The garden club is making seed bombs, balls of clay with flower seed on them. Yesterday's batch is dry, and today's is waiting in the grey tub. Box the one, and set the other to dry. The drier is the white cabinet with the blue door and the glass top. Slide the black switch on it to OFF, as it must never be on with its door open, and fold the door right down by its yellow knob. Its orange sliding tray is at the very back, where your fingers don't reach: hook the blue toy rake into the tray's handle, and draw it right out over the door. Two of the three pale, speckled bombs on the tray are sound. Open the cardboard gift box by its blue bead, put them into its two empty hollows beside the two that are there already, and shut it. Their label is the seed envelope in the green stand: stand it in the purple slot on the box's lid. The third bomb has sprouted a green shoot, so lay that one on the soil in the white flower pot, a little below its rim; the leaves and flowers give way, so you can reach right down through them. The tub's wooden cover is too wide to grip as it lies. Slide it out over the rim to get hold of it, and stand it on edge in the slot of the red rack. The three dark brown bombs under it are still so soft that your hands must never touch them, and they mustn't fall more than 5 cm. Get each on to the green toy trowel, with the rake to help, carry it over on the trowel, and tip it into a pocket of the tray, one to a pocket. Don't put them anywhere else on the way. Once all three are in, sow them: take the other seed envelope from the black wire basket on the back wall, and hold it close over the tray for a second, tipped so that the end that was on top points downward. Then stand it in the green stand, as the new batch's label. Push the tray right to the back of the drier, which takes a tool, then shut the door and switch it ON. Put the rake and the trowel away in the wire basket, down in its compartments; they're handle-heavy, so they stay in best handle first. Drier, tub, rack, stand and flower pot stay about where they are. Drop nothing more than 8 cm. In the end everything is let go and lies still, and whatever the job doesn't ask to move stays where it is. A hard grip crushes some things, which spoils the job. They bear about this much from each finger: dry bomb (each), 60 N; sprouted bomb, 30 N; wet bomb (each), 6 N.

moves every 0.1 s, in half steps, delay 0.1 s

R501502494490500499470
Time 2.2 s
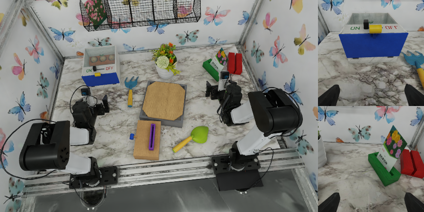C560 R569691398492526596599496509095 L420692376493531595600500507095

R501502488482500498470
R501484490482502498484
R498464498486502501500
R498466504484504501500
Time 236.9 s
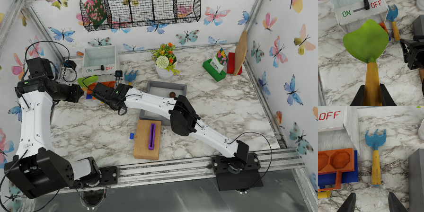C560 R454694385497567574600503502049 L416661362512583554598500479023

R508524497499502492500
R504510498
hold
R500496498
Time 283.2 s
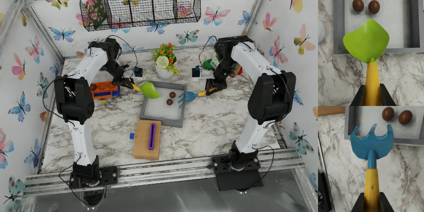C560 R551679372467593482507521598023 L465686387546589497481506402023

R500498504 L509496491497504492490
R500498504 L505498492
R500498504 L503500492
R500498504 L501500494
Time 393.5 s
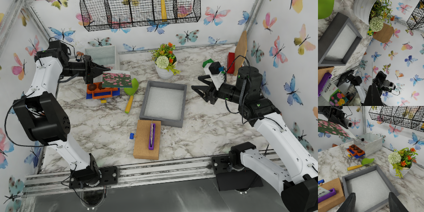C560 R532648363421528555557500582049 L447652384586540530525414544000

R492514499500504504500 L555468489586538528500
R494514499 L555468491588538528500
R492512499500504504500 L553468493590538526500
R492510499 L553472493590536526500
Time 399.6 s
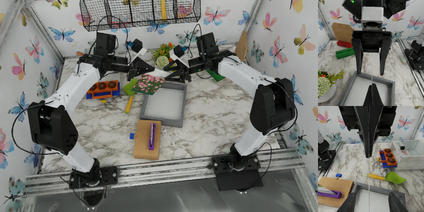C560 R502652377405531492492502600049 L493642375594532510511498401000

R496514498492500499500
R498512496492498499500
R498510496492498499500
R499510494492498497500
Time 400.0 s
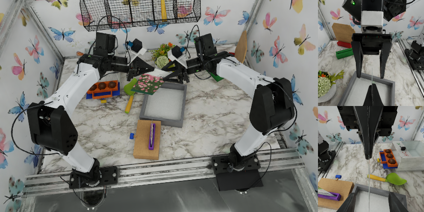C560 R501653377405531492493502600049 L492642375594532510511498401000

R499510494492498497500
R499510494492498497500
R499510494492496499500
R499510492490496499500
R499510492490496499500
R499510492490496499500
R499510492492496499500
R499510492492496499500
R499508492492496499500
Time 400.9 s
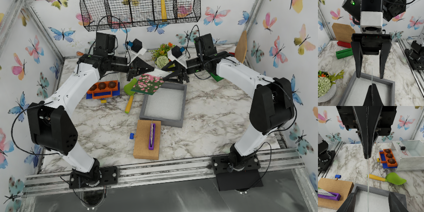C560 R501653378405531493493502600049 L492642375594532510511498401000

R499506492492496499500
R499506492492496499500
R499506492492496499500
R501504492492496499500
R499504492494496499500
R499502492
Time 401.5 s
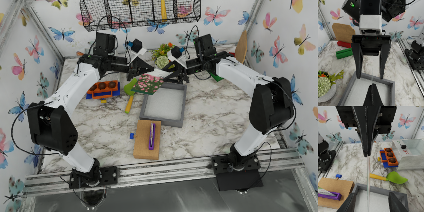C560 R501654377406532492493504600049 L492642375594532510511498401000

R499498494
R499498494
R499498494
R499496494
R499496494498498502460
R499496494498498502460
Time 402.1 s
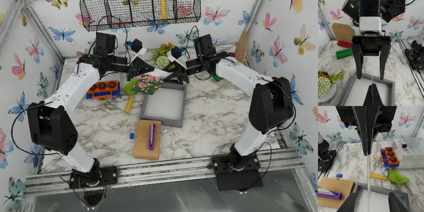C560 R501655377406532492493505600040 L492642375594532510511498401000

R499496494498498502470
R498496496498498502490
R500496498
L502502496
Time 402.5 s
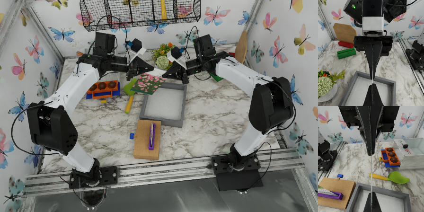C560 R501654377406532491492505600000 L492642376594532511512499401000

L502500496
L502500496
L502500496
L502500496
L502500496
L502500496
hold
L500500498498500500540
L500500498498500500540
L500500498498500500535
L500500498500500500511
L500500498500500500506
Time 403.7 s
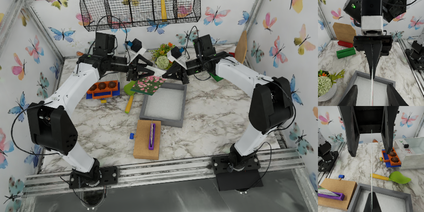C560 R501654376406532490492507599000 L492642376594532511512498401046

hold
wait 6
R513498495500498498500 L464492481498504500500
R523498492496496496500 L427486461494510499500
R548496498493504491500 L406480457498510500500
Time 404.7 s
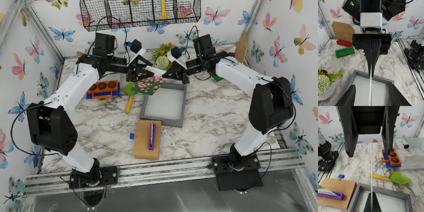C560 R501654376406532490491506599000 L490643374594533509511496401049

R572496509491514489500 L403474463502508498500
R601500519488530483500 L415484460506508497500
R616496525488540477500 L419500460506508497500
R626488528490546473500 L416520474502500498500
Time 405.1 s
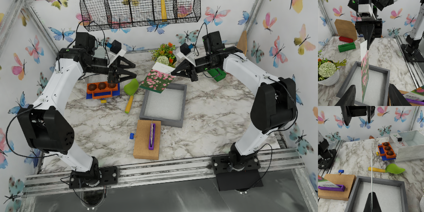C560 R513653380407536497501511599000 L474640371594534510512498401049

R628490530492548473500 L411530490502492502500
R627498534491550471500 L422542513495476506500
R627506536489550471500 L437552526489462507500
R627510540491550471500 L461554529487456509500
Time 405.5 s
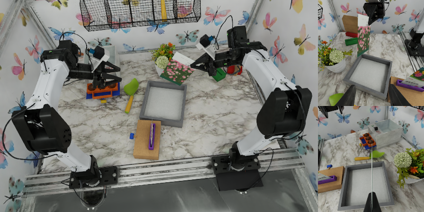C560 R533651388413546520528512595000 L460644369592535518520498402049

R629512542490550473500 L471536533491452511500
R628516544490550473500 L476528544493446513500
R628518546490550473500 L475534552491440515500
R626526552488550475500 L477548554486428517500
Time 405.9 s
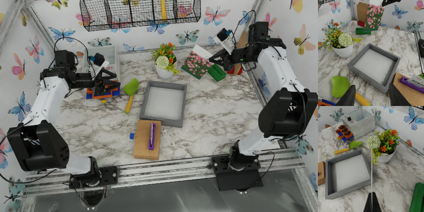C560 R554651396427555540552508585000 L456652370584542535542493409049

R627538556486552477500 L479552556486420517500
R629546558484554476500 L479556552486418517500
R629544560486554477500 L475552554488418519500
R614540569492550479500 L473550554488418519500
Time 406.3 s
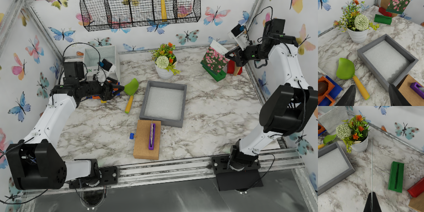C560 R573654404444564553572505569000 L456663372565554553568490427049

R599538578496544482500 L471550550490420519500
R563542578497534488500 L471546548492420517500
R535544578497526490500 L469540547496420518500
R510540567499518494500 L481550552503426514500
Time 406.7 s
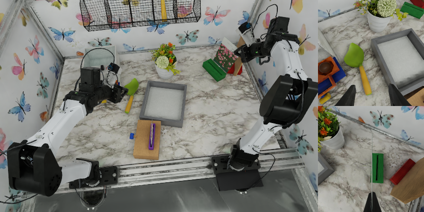C560 R585661415459570559583502555000 L457672374540566564588493453049

R494536562500512496500 L491568557505432511500
R481534554500508496500 L489618535497454512500
R475536550498504498500 L483648514491474511500
R487526537500506498500 L481602510495486506500
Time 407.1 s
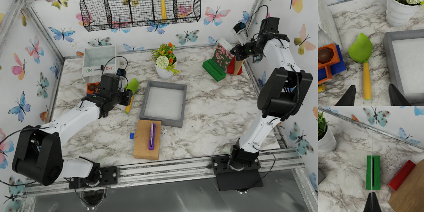C560 R583667423462571559585502553000 L459688376520572567596498473049

R498514524500506498500 L486542519506490503500
R509504513500508496500 L495486536516492499500
R509502509500508496500 L495478536516492499500
R509504509500506496500 L491486527510492501500
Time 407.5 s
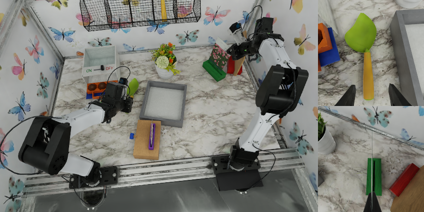C560 R581669426461571559585502553000 L458698375517575564597499475049

R507504507500506498500 L492490523508492501500
R507504507500506498500 L492490521508492501500
R507504507500506498500 L492490521508492501500
R507504507500506498500 L492490521508492503500
R507504507500506498500 L490490521508494503500
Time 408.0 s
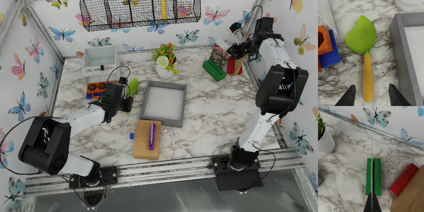C560 R581669426462571559585502553000 L458698375517574565597499476049

R505504507 L490492521508494503500
R504506504 L492492521508494503500
R502506502 L492492521508494503500
R500506500 L492492519508494503500
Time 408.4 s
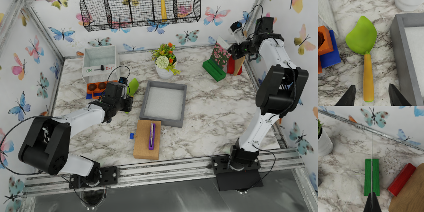C560 R582669427463571560586501551000 L458698375517574565597499476049

R500506500 L492492519506494503500
R500508500 L492492519506494503500
R500508500 L490492519506494503500
R500506500 L492492519506494503500
R500506498 L492492519506494503500
R500506498 L492492519506494503500
R500508498 L492492519506494503500
R500508498 L492492519506494503500
R500508498 L492492519506494503500
R500508498 L494492518506496501500
R500508498 L497494514
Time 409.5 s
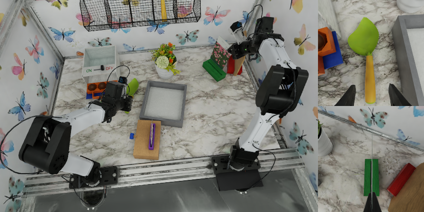C560 R582669427464571560586501551000 L457697376515573566597500477049

R500508498 L499496510
R498506498 L499496506
R498508498 L499498506
R498506498 L500500504
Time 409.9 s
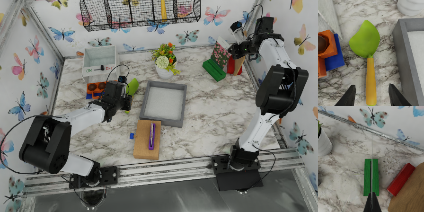C560 R582669427464571561586501551000 L457697377515572567598500478049

R498512502 L500500504
R498516504500500498500 L500500504
R498516504 L500500504
R496520502 L500500504
R494522499498498500500
R494524497
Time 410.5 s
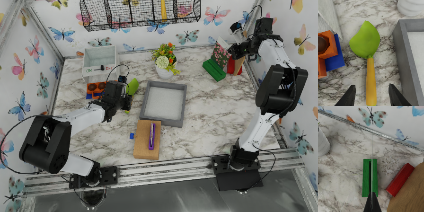C560 R582670428465571561586500550000 L457697377515572568598500478049

R494522495
R494516495
R494510497
R494506499
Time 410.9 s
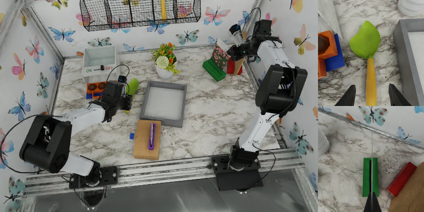C560 R582672427465571561586500550000 L457697378515572568598500478049

R494506497
R494506497
R494508497
R494508497
R494508497
R494508497
R494508497
R494508497
R496508498
R496508498
R496508498
R496506498
R496506498
R496506498
R496506496
R496506496
R496506498
hold
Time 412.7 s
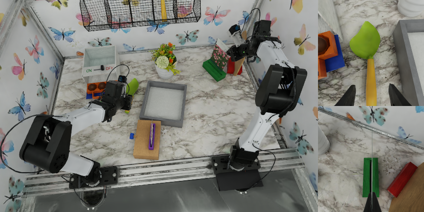C560 R582673427464571560586500551000 L457697378515572568598500478049

hold
R496504500
R496508502
R496514500
R496520500
R498518500
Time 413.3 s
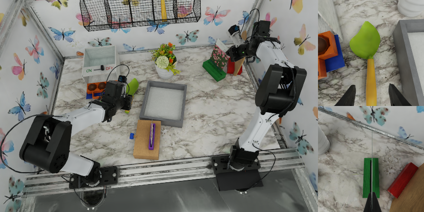C560 R581674427464571560586500551000 L457697378515572568598500478049

R498516502
R500514502
R500514500
R500516500
